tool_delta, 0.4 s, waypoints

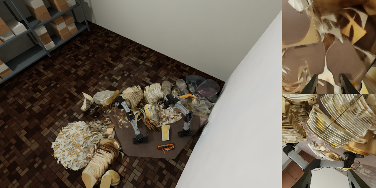R 266 1683 921, -69 72 -3, 55 51 -66, 61. L -315 1904 1025, -33 94 10, 19 -3 98, 39. Camera 1973, 0 83 55, 100 0 0

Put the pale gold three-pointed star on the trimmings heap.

R500500500500500500501 L496500515502499501501
